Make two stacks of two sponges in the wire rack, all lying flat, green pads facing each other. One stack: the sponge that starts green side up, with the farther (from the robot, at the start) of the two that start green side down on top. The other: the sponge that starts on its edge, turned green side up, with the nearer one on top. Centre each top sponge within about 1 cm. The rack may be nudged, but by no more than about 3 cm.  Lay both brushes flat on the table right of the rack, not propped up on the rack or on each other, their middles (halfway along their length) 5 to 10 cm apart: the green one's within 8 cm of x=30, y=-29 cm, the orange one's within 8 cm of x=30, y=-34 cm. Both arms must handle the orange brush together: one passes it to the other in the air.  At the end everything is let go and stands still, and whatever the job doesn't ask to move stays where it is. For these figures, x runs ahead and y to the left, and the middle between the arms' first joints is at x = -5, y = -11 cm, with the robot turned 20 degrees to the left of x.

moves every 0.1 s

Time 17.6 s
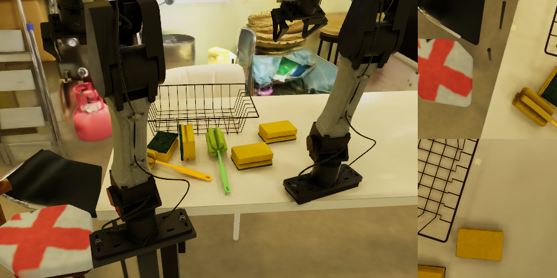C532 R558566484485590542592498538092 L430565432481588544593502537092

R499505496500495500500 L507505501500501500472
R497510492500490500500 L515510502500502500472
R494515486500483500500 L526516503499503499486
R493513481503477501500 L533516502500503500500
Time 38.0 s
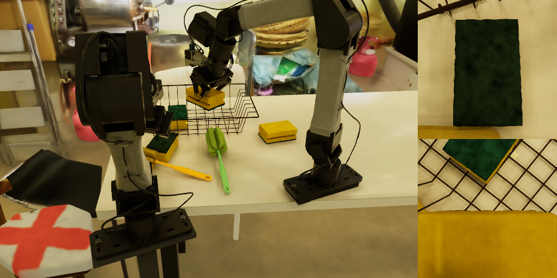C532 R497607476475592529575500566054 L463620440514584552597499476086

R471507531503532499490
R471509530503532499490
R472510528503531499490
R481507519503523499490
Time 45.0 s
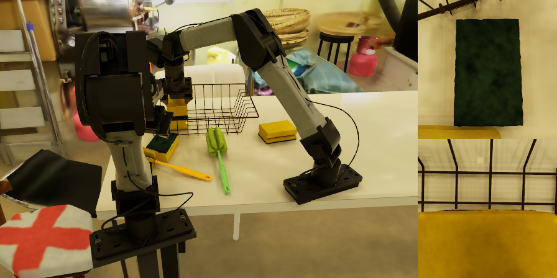C532 R476626501499592540599497511054 L463620440513585552597499476086

R500498500501500501533 L502503506
R500499500501500500533 L503506513
R500499500500500500520 L506514520
L507521523
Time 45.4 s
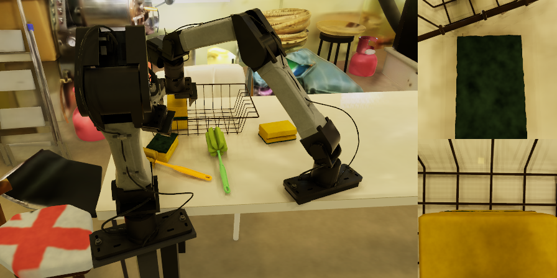C532 R476626501498591540599497511086 L464621446514583554597500475086

R499485500502500503500 L507526523497499499500
R498471501504500505500 L507528522497498499500
R498457501506500508500 L506529519497498500500
R498443502507500511500 L506529517497499500500
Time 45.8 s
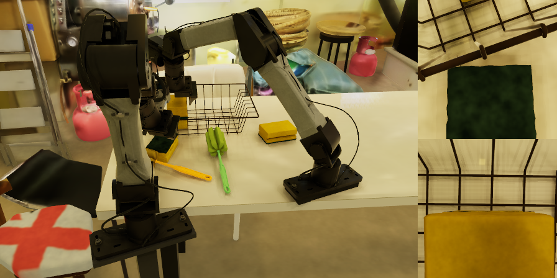C532 R476623501496591542599499511086 L466629454514584553597500475086

R498445501507500510500 L504523511
R511453497505500507500 L504521508
R523464494503500503500 L504519509
R536473490502500501494 L504516506498499500494
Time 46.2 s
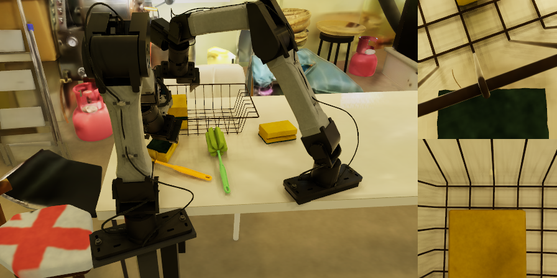C532 R478611500491589545599505511085 L467635457513584553597500476086

R543478491502500501494 L502512501498499500494
R547483492 L502506500499499500490
R548486491502500500500 L502506499499499500493
R547489489 L502507498498500500489
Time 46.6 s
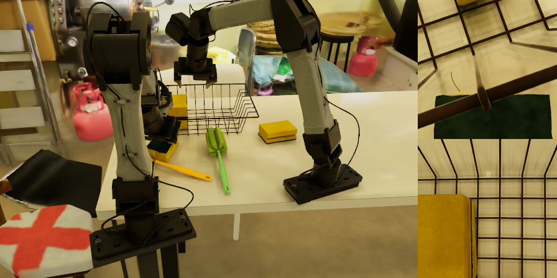C532 R493608497492588547599504509081 L467636458513584553597500476074

R546491488501499499500 L502507498498500500492
R546491489 L501507498498500500470
R545492489 L501504498499500500473
R545493488501498500500 L500503498499500500486
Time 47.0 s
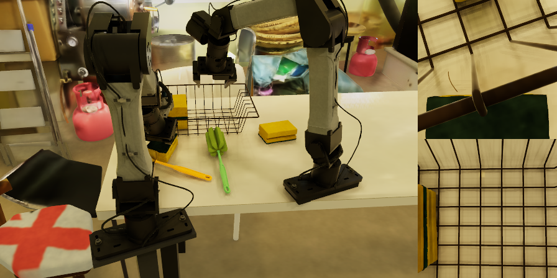C532 R505606494493588548600503508081 L468637458513584552597500476054

R544494487 L500502498499500500488
R544495486501497499500 L500502498499500499488
R544495487 L500502498499500499488
R541496487 L503487500501500500490
